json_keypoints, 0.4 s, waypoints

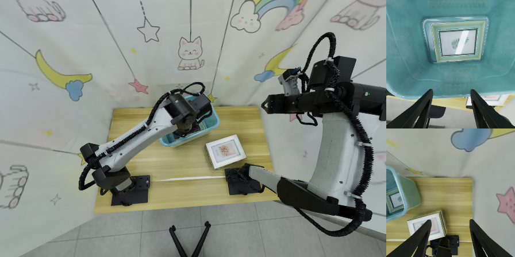R 272 -359 310, 46 -1 -89, -2 -100 0, 67. L 220 0 196, 10 -3 -99, 30 -95 6, 67. Camera 46 -1 722, 33 -6 -94, -7 -100 4
{"right": {"points": [216.1, -357.8, 416.3, 272.6, -315.4, 310.0, 270.5, -402.3, 309.9]}, "left": {"points": [207.9, 3.4, 315.0, 232.4, -41.5, 198.1, 206.6, 41.2, 193.2]}}

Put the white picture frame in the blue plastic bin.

{"right": {"points": [215.9, -357.7, 416.4, 272.5, -315.0, 310.1, 270.4, -402.6, 309.9]}, "left": {"points": [113.4, -87.4, 314.1, 130.1, -141.9, 199.7, 106.6, -58.1, 190.0]}}
